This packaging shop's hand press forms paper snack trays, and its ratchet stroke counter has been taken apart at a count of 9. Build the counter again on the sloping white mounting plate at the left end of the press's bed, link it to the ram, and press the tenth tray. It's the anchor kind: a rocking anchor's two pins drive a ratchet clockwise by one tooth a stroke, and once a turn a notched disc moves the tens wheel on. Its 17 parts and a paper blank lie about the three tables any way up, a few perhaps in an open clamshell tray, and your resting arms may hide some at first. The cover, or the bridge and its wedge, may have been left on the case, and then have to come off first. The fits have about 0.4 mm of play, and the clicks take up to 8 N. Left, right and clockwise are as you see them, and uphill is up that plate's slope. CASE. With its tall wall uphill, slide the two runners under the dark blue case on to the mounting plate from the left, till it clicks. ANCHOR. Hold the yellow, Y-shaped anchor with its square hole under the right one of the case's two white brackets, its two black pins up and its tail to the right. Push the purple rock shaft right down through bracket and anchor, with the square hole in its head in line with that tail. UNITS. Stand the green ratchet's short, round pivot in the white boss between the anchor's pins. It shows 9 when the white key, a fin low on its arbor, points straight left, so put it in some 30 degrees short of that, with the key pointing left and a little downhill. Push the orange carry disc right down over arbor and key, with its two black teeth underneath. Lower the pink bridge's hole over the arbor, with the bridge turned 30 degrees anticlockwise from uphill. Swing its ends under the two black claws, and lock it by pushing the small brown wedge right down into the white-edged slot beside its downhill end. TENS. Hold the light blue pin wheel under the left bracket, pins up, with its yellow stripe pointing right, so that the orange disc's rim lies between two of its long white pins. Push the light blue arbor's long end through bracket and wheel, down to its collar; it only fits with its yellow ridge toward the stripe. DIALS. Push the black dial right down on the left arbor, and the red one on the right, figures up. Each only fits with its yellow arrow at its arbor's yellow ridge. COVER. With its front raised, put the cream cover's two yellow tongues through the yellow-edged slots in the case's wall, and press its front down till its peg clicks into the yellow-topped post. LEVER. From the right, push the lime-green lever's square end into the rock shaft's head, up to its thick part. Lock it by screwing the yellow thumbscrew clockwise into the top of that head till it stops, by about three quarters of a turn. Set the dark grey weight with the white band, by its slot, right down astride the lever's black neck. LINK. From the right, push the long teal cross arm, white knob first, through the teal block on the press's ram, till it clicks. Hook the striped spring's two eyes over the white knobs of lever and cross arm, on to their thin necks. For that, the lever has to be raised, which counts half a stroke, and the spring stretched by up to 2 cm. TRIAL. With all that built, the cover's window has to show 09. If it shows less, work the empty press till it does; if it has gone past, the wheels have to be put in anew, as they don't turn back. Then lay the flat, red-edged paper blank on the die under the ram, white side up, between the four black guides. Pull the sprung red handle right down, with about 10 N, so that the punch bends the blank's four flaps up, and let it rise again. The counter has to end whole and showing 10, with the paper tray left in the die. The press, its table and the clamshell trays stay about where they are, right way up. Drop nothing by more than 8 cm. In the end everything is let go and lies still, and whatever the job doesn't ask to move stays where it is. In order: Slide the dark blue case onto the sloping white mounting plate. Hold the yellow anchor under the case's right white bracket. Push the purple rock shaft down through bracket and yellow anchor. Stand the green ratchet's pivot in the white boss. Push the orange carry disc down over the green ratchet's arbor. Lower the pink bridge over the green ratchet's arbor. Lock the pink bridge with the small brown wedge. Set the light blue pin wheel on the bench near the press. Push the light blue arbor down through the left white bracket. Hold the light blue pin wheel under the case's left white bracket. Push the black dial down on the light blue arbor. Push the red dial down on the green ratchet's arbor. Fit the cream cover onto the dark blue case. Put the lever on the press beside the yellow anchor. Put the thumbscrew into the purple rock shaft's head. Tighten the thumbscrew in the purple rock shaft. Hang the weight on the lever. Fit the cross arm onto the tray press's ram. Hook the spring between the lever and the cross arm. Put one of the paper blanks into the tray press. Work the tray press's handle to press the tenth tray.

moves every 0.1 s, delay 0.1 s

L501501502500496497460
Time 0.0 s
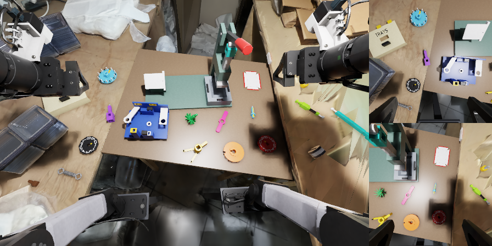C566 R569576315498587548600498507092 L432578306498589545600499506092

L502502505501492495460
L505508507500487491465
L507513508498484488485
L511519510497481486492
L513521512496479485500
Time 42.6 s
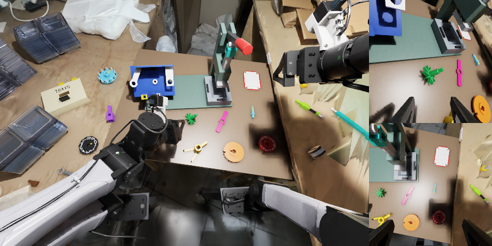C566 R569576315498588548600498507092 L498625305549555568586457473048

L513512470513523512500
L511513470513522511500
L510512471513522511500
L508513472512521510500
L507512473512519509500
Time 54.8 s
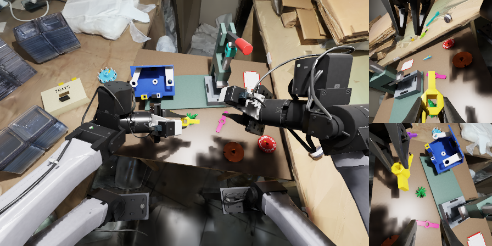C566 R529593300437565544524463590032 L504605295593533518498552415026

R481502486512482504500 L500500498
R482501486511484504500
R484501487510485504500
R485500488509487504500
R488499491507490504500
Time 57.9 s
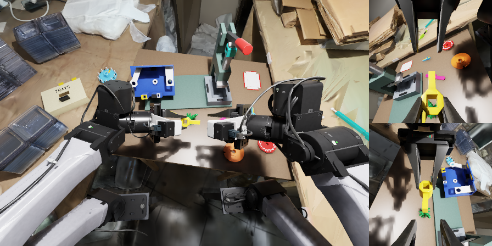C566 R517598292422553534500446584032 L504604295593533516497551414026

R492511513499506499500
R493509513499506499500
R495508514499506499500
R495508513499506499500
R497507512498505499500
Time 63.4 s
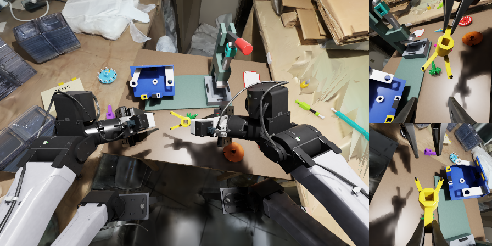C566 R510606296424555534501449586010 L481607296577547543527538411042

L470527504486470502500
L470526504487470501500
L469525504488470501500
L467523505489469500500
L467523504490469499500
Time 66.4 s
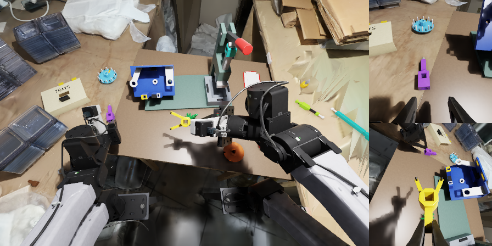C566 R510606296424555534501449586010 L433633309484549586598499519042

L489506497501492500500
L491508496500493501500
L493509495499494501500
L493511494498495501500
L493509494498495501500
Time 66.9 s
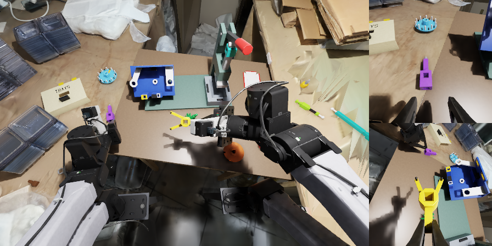C566 R510606296424555534501449586010 L432635309483549585598498521042

L493507495499495501500
L494506495499495501500
L494506495499495501500
L494506495499495501500
L493506495499495501500
L494505496499496501500
L496502498500497501500
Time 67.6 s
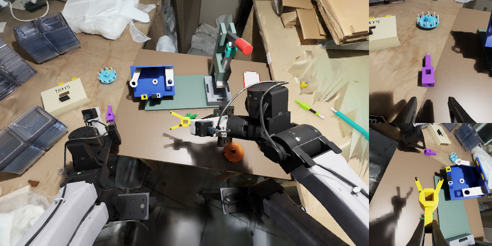C566 R510606296424555534501449586010 L431636308481550584597499523042

L497500500
hold
hold
hold
hold
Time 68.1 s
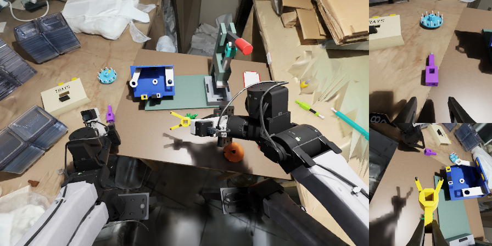C566 R510606296424555534501449586010 L430636307478550584597499526042

hold
hold
L501494506504501501500
L500487513508502502500
L499489517510502502500
L498491520510502502500
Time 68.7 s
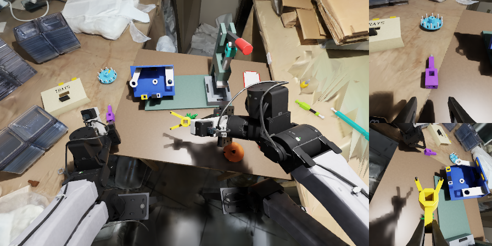C566 R510606296424555534501449586010 L430636309478548585597499526042

L499498519508502501500
L498500519507502501500
L497501517505502501500
L498502516504502501500
L499496513505502501500
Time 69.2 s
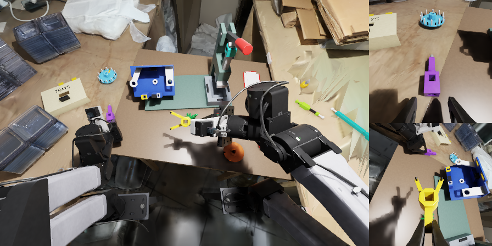C566 R510606296424555534501449586010 L429642313477548585596499526042

L500495515504503501500
L499495516504502501500
L499496515503502501500
L499496515502503500500
L499494516503503500500
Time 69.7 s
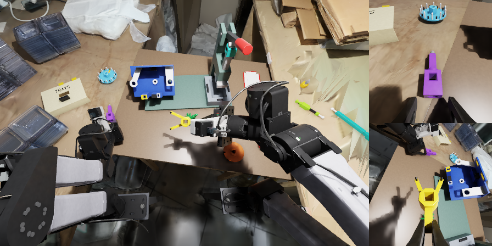C566 R510606296424555534501449586010 L428646314477550584596500527042

L499494516503503501500
L501498514502503501500
L501498514502503500500
L500498513501502500500
L500498512
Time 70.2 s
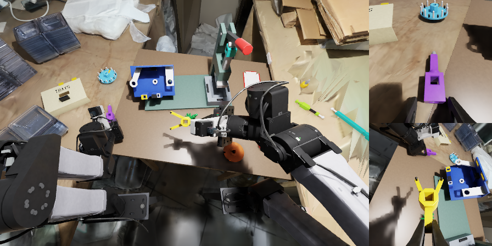C566 R510606296424555534501449586010 L427648316477550583596499527042

L500496510
L501497508
L501495509
L501495508
L501495508
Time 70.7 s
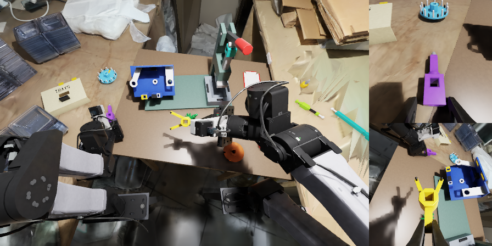C566 R510606296424555534501449586010 L427648317477550583596499527042

L501495508
L501496507
L501498505
L501500502
hold
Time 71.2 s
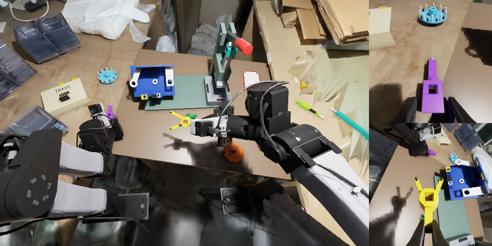C566 R510606296424555534501449586010 L427647319478549584597499526042

hold
hold
hold
L500500500499500500460
L500500500499500500460
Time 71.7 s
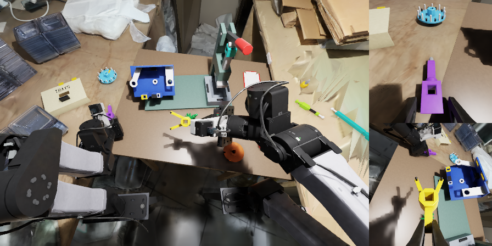C566 R510606296424555534501449586010 L427647319478549584597499525033

L500500500499500500477
L500501498499500500477
L500502498499500500477
L501508493494500499490
L502514487489500498490
L502504488489500498490
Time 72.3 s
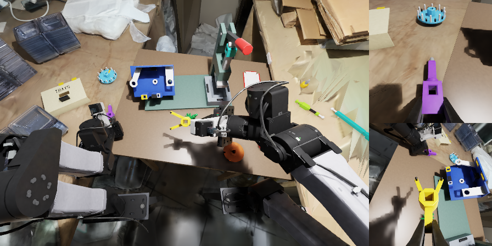C566 R510606296424555534501449586010 L427647319478550584597499525024

L502495488490500498490
L501481496498500500490
L499472503504500501490
L499484503
L500493501
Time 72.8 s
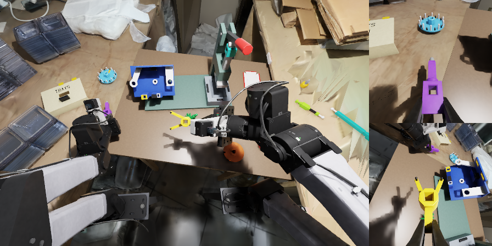C566 R510606296424555534501449586010 L427639319478549584597499525024

hold
hold
L500497500
L500496501
L500496501
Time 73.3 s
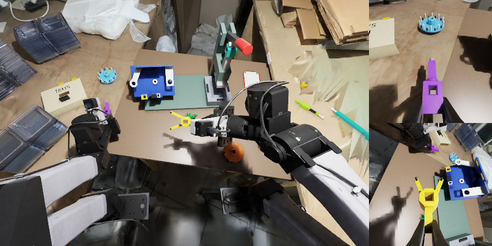C566 R510606296424555534501449586010 L427639318478550584597500525024

L500497502
hold
hold
hold
hold
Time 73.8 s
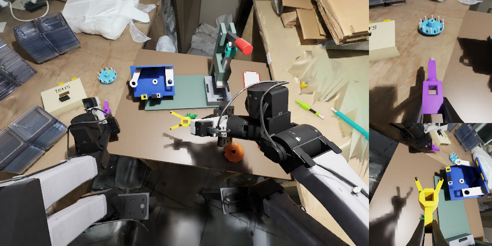C566 R510606296424555534501449586010 L427638319478550584597500525024

hold
R502497498502497503491 L504505498498499495490
R503494496505495505491 L508509497495498489490
R507493501509495508491 L515506498494497482490
R509496507512495510491 L522501501494497477490
R508504518513497511491 L530493503494497473490
R505509526514499511491 L534490502493496470490
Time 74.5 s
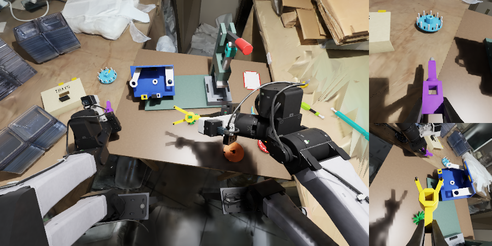C566 R514602298421547539505441581010 L431637320483555582595487528024

R498513532514499511491 L536486498492495469490
R494514536514499510491 L536484495491495469490
R493518533512498510491 L535483490489495470490
R494517528511499510491 L535482486488495470490
R497508517510499509491 L526493486489496478490
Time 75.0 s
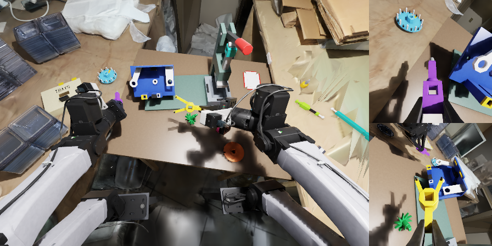C566 R514610310417535544511433574010 L443625323500559581585458531024

R497508511509499508491 L525492484489495479490
R498511509508499508491 L526490482489495478490
R499516505504499507491 L523487485491496481490
R499520507502500506491 L525480489493496480490
R499518510502501505491 L527479491492495478490
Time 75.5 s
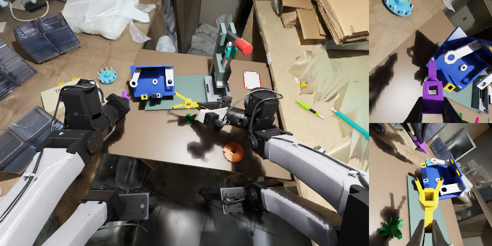C566 R512615316415526546515428568010 L452616320511562578571441537024

R499515507501501504491 L523488492493497482490
R497516509500501504491 L524488496493496481490
R494516512500501504491 L526490500492496480490
R491521517499501503491 L533489504490496479490
R489518520500500503491 L535492508488496478490
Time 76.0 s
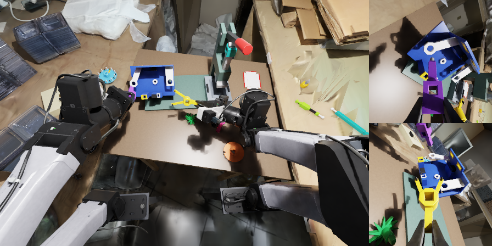C566 R511622321415523547518429568010 L461607320521561576556428542024

R488510522503500504491 L533501507486496479490
R488508523504501504491 L531506505484496480490
R490511519503502504491 L530507503484496482490
R491513517501502503491 L530505503485496483490
R494511518500503504491 L528505502486496485490
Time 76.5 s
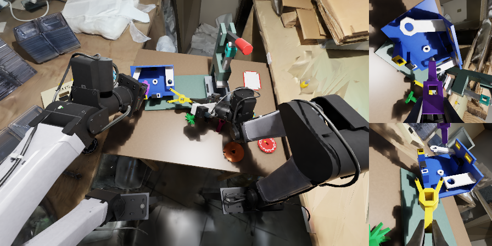C566 R507628329414521546519430569010 L472603324533563571537423552024

R496508519500504504491 L526506501486497486490
R497504519500506505491 L524508501486497488490
R497501518499507506491 L523508500486497489490
R497497516499508508491 L522509500487497490490
R497493517500509509491 L521509499487498491490
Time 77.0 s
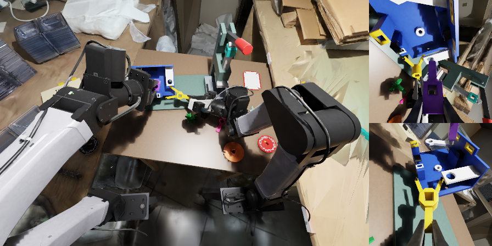C566 R505631335414518548524432569010 L481601325541564565523424560024

R497495513500509508491 L519510499488498492490
R496498509499507507491 L517510499489499493490
R497501506499506505491 L513511498490499495490
R498502505499505504491 L512511498491499496490
R499504504498504503491 L513511498491499497490
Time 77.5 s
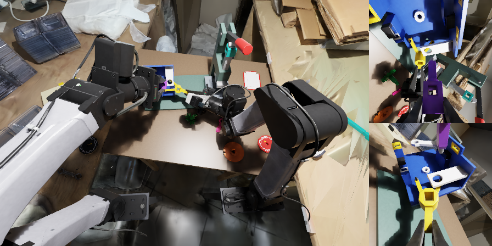C566 R503628339416512554533433567010 L486600326545565562515426566024

R499505503498503503491 L511511498492500498490
R499507501498502502491 L509512499493500498490
R498510499 L508512499493500498490
R498510498 L508511500494500499490
R499509499 L508510501496501500490
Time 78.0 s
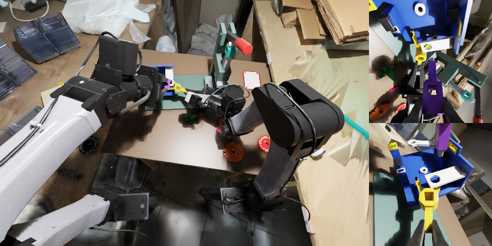C566 R502628340417511554535434567010 L488600326546565560513428568024

R500507499 L506509501496501500490
R501506499 L505510501496500500490
R501506499 L505510501496500500490
R501507499 L504511500496500500490
R500507499 L504511501496500500490
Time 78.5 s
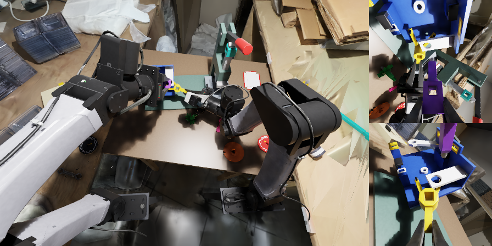C566 R502628340417511555535434566010 L489600326546565560513428568024

R500505498 L504511501496500500490
R501503498 L504509500496500500490
R501501498 L503505500
R501503497
R501504497
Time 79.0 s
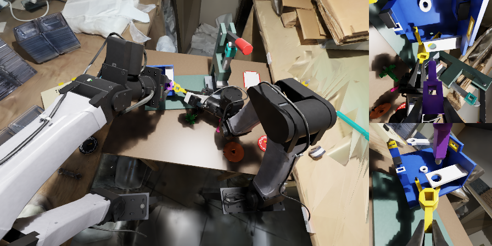C566 R502629340418510556537434566010 L490602327546567558513430570024

R501503498
R500502499
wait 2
R500501501501500499491
R499499502502500499491
R498501504503500499491
R496502505503500499491
R494506504502498498491
R492506503501497497491
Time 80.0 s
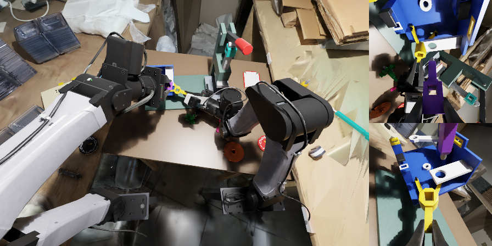C566 R502632339418512555536436568010 L490602327546567558513431571024

R492502505502496497491
R493501507501495496491
R493500508501495495491
R493499509500495495491
R492498509499495494491
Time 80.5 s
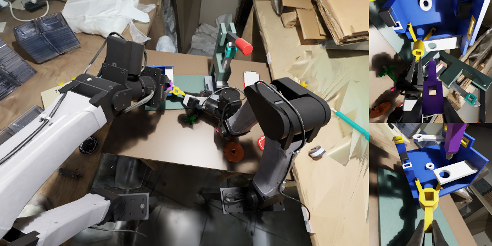C566 R501632339416512553533434567010 L490602326546567558513431571024

R491496509499495494491
R490495510499495494491
R489496510499495494491
R488495510499495494491
R488495511499495494491
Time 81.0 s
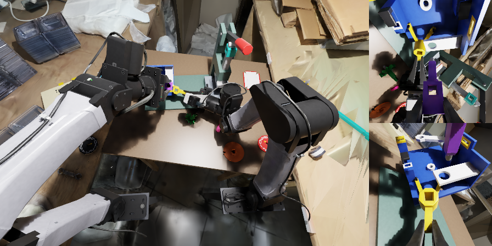C566 R501631340415515550528433569010 L490602326546567558513431571024

R487494511500495494491
R486493511500494494491
R486492512500495493491
R485491512500495493491
R485491512500495493491
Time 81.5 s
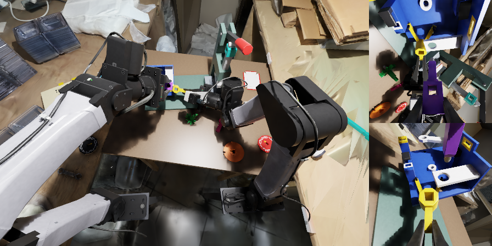C566 R501630341413519545521432570010 L490602326546567558513431571024

R484490512500496494491
R483489512500496494491
R482488513501496494491
R481485514502498496491
R481481516503499497491
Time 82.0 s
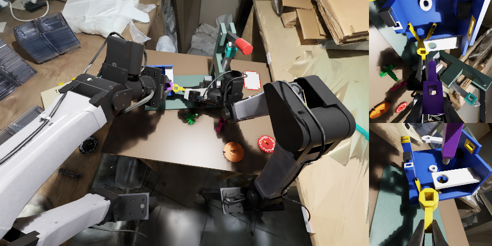C566 R501629343411523540514431571010 L490602326546567558513431571024

R481482516503500498491
R482482515503501498491
R482483514503501499491
R482483514503502499491
R482483514503502499491
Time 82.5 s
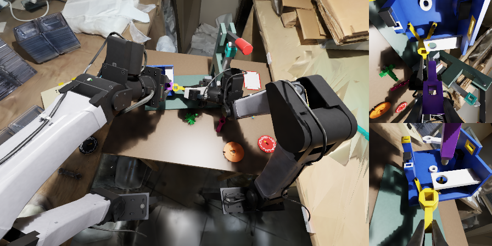C566 R501629343411524539512431571010 L490602326546567558513431571024

R482483514503502499491
R482483514503502499491
R482483514503502499491
R483483514504502499491
R484483514504502499491
R485482514504501499491
R486482513504501499491
R486482513504501499491
R486482513504501499491
R486482513504501499491
R486482513504501499491
R486482513504501499491
R486482513504501499491
R486482513504501499491
R486482513504501499491
R487482513504501499491
R488482513504501500491
R489481512504501500491
R490481512504501500491
R490481512504501500491
R489481512504501500491
R489481512504501500491
R490481512504501500491
R490481512504501500491
R489481512504501500491
R489481512504501500491
R489481512504501500491
R491481512504501500491
R492481511504500500491
R491481511504500500491
R491481511504500500491
R491481511504500500491
R491481511504500500491
R491481511504500500491
R491481511504500500491
R491481511504500500491
R491481511504500500491
R492481510504500500491
R494480510504500500491
R493480510504500500491
R493481510504500500491
R493481510504500500491
R493480510504500500491
R493480510504500500491
R493481510504500500491
R493481510504500500491
R493480510504500500491
R494482508504499501491
R495483506504499501491
R496486505504499501491
R497489504503499501491
R498490504503499501491
R499492503
R500495502502500500491
R501498502501500500491
R502500501500500500491
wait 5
R501499503502501499491
R501497505504502499491
R501496506504503498491
R501494507505503498491
R500495506503503498491
R499496506501503499491
R498495507501503499491
R497494508501503499491
R495493509501504499491
R494492510501504499491
R493491511501504499491
R491490511501504499491
R489489512502504499491
R488489512502504499491
R486488513502504499491
R500500500500500500491
hold
hold
hold
R501494504505505501491
R502487507509508503491
R503486505509511507491
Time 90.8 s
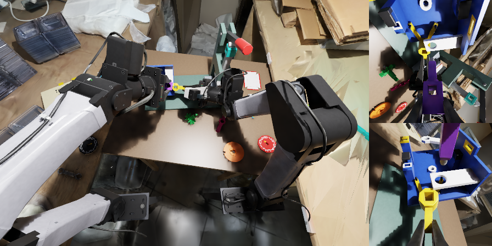C566 R501628343412523540513430570010 L490602326546567558513431571024

R502486504507512509491
R502487503506512511491
R502487502505511512491
R503487502504511513491
R503487502504511513491
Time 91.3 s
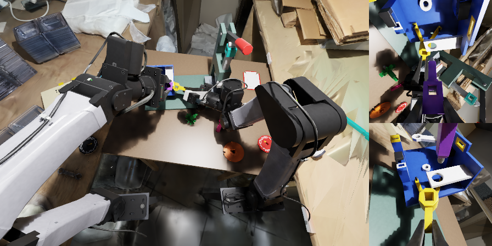C566 R501629342416515551528430566010 L490602326546567558513431571024

R502490501502510511491
R500493500501508509491
R500494500501506507491
R500496501500504505491
R500500502499502502491
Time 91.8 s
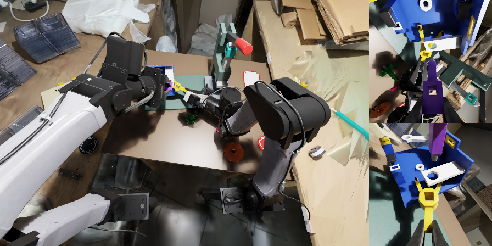C566 R502629342420508559540434564010 L490602326546567558513431571024

R499502501498501501491
R498500501499500500491
R498498502500500500491
R498498502
R498498502
R498498502
R498498502
R498498502
R498498502
R498498502
R498497502
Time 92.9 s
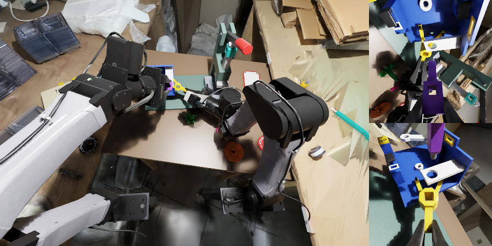C566 R502630342420508559541435564010 L490602326546567558513431571024

R499497502
R499497502
R499497502
R499498501
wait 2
R500499499
R501499497498500500491
R501496497
R502492496500500500491
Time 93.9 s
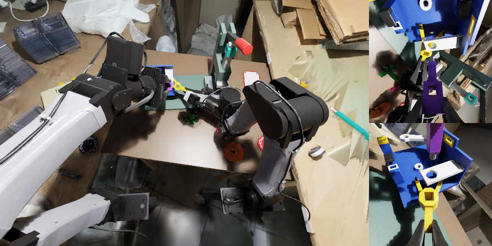C566 R502629342420508559541435564010 L490602326546567558513431571024

R502493496
R502494496
R503495496
R503495496
R502494496
